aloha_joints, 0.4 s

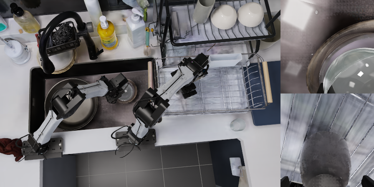R joints -49 102 82 -70 0 21, 212 -474 300, -2 1 -100, -94 -34 1, 94. L joints -55 142 89 -30 2 -85, 257 -140 76, 5 -11 -99, 49 -86 12, 6. Camera -105 -261 1447, 26 -1 -97, -9 -100 -2
[-0.955, 2.476, 1.545, -0.523, 0.027, -1.483, 0.06, -0.847, 1.789, 1.427, -1.229, 0.004, 0.364, 0.99]

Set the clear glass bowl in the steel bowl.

[-0.957, 2.517, 1.556, -0.466, 0.026, -1.493, 0.00, -0.848, 1.806, 1.354, -1.132, 0.003, 0.363, 1.00]
